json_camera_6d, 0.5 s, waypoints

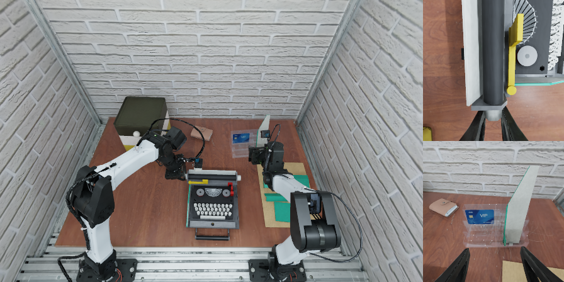R 209 28 955, -12 -43 89, 99 -8 9, 68. L -119 148 893, 32 61 73, -2 77 -63, 22. Camera 905, 1 -63 -78
{"right": {"position": [0.209, 0.028, 0.955], "rotation": [-0.033, -0.898, -0.439, 0.992, -0.082, 0.094], "gripper": 0.068}, "left": {"position": [-0.119, 0.148, 0.893], "rotation": [0.947, -0.190, -0.260, -0.019, 0.773, -0.634], "gripper": 0.022}}

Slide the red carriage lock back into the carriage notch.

{"right": {"position": [0.130, 0.144, 0.878], "rotation": [0.014, -0.984, 0.177, 0.995, 0.030, 0.091], "gripper": 0.030}, "left": {"position": [-0.112, 0.149, 0.895], "rotation": [0.940, -0.209, -0.268, -0.008, 0.775, -0.631], "gripper": 0.010}}
